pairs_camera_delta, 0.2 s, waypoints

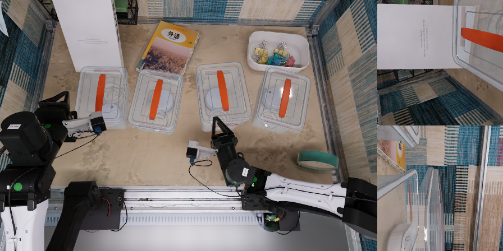R 84 -9 726, -26 -90 35, -1 -36 -93, 10. L -318 -54 632, -1 -68 73, -3 73 68, 62. Camera 877, 3 -29 -96

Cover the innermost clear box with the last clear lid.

R: position x=+1 y=+1 z=+7 rotation rx=+0.1 ry=-1.7 rz=+1.1 grip=-10 | L: grip=+1
